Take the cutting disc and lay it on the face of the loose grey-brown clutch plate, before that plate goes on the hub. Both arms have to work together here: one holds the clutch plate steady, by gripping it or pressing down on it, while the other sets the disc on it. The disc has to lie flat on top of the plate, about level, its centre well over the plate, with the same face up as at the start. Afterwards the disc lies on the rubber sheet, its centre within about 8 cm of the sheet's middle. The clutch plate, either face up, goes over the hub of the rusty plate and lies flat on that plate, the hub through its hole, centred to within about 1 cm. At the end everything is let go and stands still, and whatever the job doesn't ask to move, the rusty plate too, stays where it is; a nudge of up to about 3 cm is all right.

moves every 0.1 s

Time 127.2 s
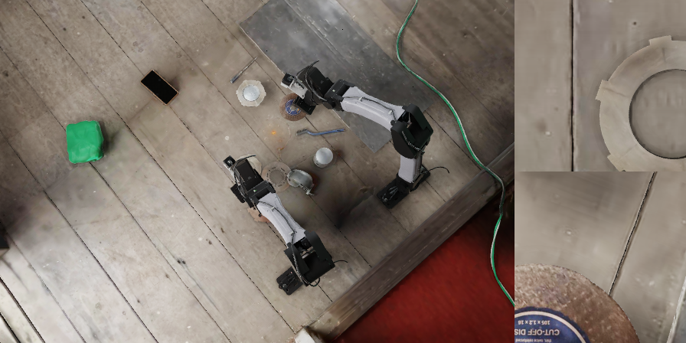C580 R537850376460588525550499586045 L490856303474592528576501566000

R524481532503516508500 L495493518508501504500
R518481527504514508500 L495490517508501505500
R519481528504514507500 L494489518509501505500
R520481528504514507500 L494490518509501505500
R525481532504516507500 L494492518509501505500
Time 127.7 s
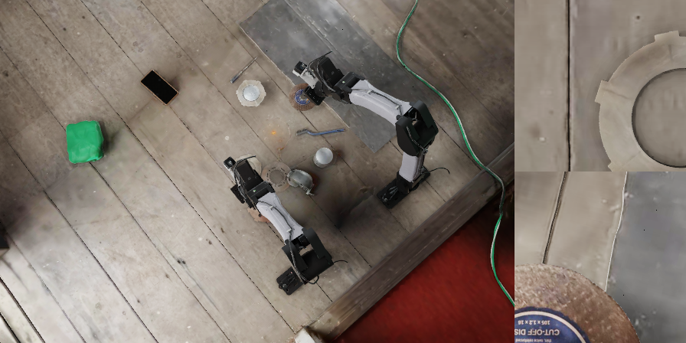C580 R547850386464588530561498579045 L490859303474593528576501566000

R519481527504514507500 L494490518508501505500
R521481528504514507500 L494486518508501505500
R521482528504514507500 L493483519509501505500
R526482532504516507500 L493482518509501505500
R519482527505514507500 L494482518508501505500
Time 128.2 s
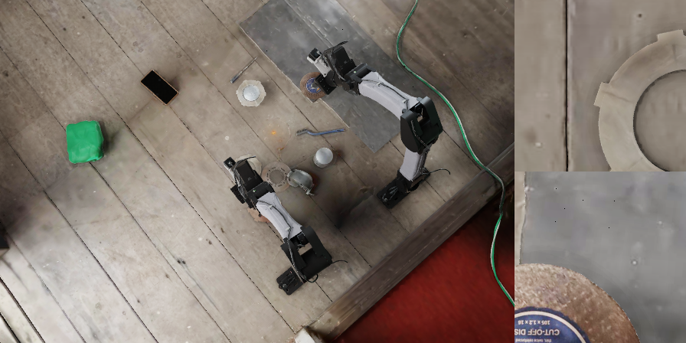C580 R558850396469588535572498569045 L490861303474592528576501566000

R520481529505514507500 L495483517508501504500
R520482530505514507500 L495483517508501504500
R524481536505516507500 L494483517508501504500
R517481531505514507500 L495483517508501504500
R517484533506514506500 L495483517508501504500
